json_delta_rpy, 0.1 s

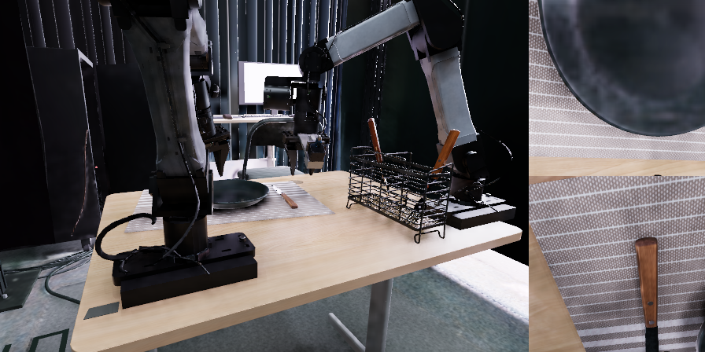R 195 4 90, 15 -3 -99, 29 96 2, 42. L 194 228 102, 20 -20 -96, 2 -98 21, 41. Camera -423 365 249, 89 -38 -24, -39 -92 0

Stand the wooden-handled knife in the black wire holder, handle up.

{"right": {"position": {"x": -3.1, "y": 7.2, "z": -11.0}, "rotation": {"roll": -0.3, "pitch": -0.2, "yaw": 1.9}, "grip": 0.44}, "left": {"position": {"x": 2.7, "y": 10.4, "z": -3.2}, "rotation": {"roll": 0.8, "pitch": -2.5, "yaw": -0.5}}}
